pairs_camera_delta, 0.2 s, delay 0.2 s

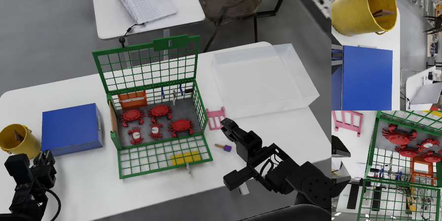R 192 49 782, -51 -57 64, -22 -63 -75, 29. L -395 152 815, -18 -51 84, 98 -19 9, 16. Camera 863, 0 -47 -88

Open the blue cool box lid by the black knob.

R: position x=-81 y=-13 z=-14 rotation rx=-2.7 ry=+7.4 rz=+14.6 grip=-1 | L: position x=-3 y=-43 z=-56 rotation rx=+4.8 ry=-1.0 rz=+0.4 grip=-16
